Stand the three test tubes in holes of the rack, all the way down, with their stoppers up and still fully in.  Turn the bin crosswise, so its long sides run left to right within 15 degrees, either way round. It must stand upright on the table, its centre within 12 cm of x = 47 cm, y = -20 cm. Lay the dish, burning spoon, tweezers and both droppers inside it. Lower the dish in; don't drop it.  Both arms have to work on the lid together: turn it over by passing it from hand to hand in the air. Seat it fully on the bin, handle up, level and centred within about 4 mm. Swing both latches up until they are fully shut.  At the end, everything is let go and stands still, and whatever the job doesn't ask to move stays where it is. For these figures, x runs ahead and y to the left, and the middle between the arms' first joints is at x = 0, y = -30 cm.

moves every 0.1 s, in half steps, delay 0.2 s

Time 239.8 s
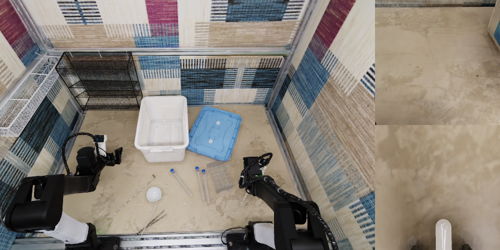C551 R572724349528590533583495444035 L410702379509542590600497491094

R500500500500500500500
R500500500500500500500
R499502496
hold
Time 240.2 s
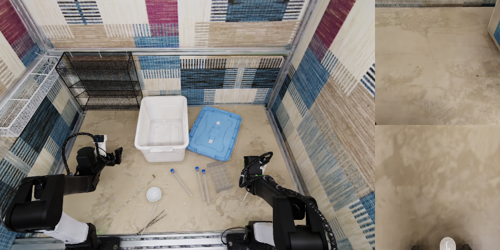C551 R573724352529589536582496443035 L410702379509542590600497491094

hold
R499502496498500501478
R499502496498500501478
R497502497498500501475
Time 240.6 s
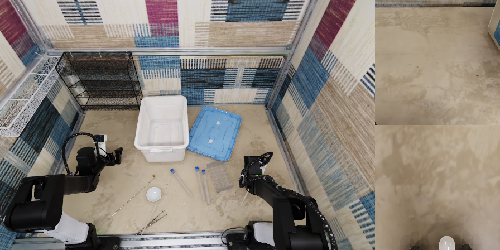C551 R573724352529589535582496443035 L410702379509542590600497491094

R497502497498500501486
R499502496498500501491
R499502496498500501491
R499502496498500501491
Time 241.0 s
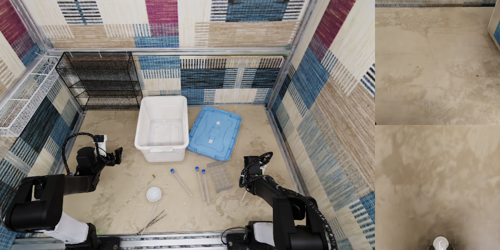C551 R573724352529589535582495443009 L410702379509542590600497491094

R497488497496498501491
R497474497491496502491
R499450498491496502491
R499430498494496502491
R496438493494496502491
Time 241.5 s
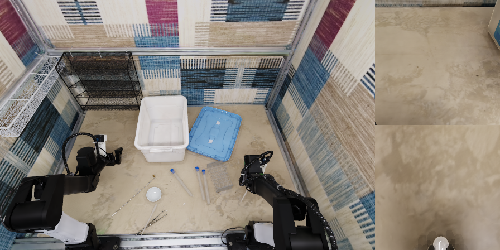C551 R573722352529590534582495443009 L410702379509542590600497491094

R495454486491496502491
R497478481490496501491
R497490484490496501491
R498494489494496500491
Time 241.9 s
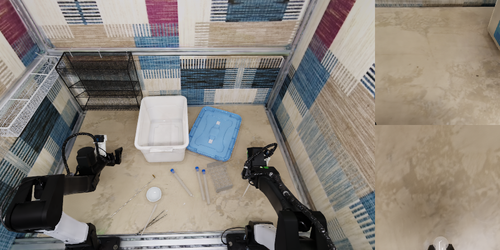C551 R573712353528589534582496444009 L410702379509542590600497491094

R499494496
R497492500
R497492503
R497492503
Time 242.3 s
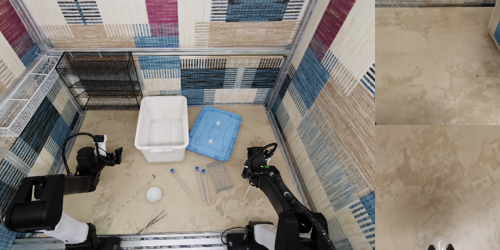C551 R573712351528591531583493444009 L410702379509542590600497491094

R498490504
R498490504
R498490504
R498490504
R497490505
R498492504
R497496503
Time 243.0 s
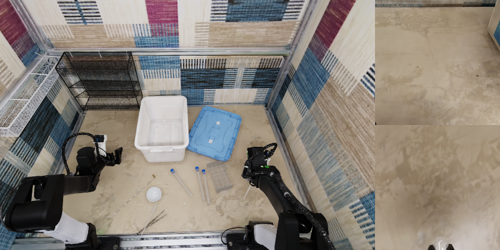C551 R573711351528591531583493444009 L410702379509542590600497491094

hold
hold
R496482501
R491466502
R483430502
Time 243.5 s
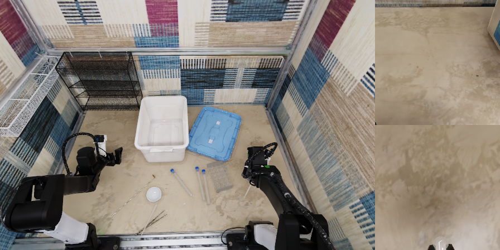C551 R573711351528591532583493445009 L410702379509542590600497491094

R476404500
R460394500496498501491
R452400500493496501491
R434424507487490498491
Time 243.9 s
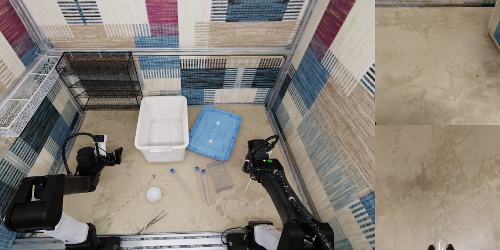C551 R570697354527590536585496447009 L410702379509542590600497491094

R422444517483484496491
R410456531482478497491
R404458542485476498491
R399456548489474496491
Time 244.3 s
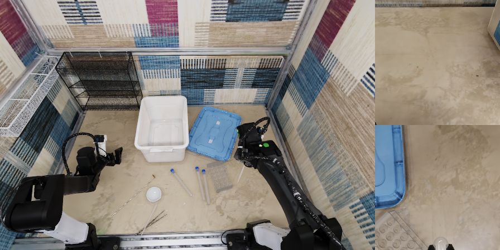C551 R556681360521590538590497457009 L410702379509542590600497491094

R393456551489470496491
R393458551489468496491
R393458554489468496491
R390466553493466498491
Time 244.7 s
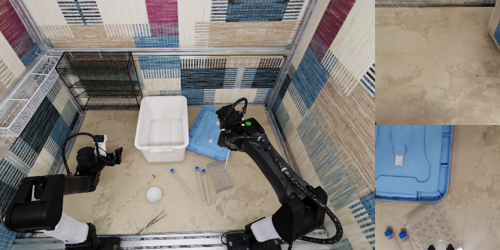C551 R538671370514591539596497472009 L410702379509542590600497491094

R387474553494464500491
R386486555500462500491
R383490560507462502491
R378500567515462505491
